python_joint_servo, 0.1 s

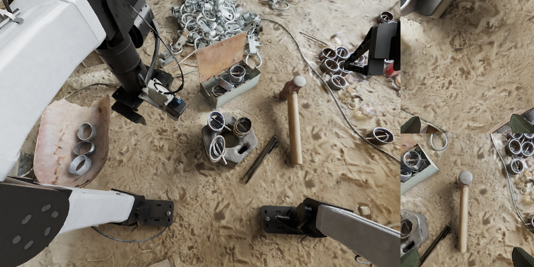R joints -13 77 98 -83 -6 -12, 280 -272 307, 49 1 -87, 2 -100 1, 92. L joints -11 90 88 -90 3 108, 252 172 188, -4 -5 -100, -87 48 1, 90. Camera 38 26 542, 38 6 -92, 5 -100 -4
right.servo_j([-0.218, 1.344, 1.707, -1.440, -0.113, -0.214])
right.gripper.move(0.092)
left.servo_j([-0.188, 1.566, 1.528, -1.564, 0.058, 1.891])
left.gripper.move(0.090)

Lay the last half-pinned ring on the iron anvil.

left.servo_j([-0.117, 1.522, 1.529, -1.594, 0.014, 1.970])
left.gripper.move(0.091)
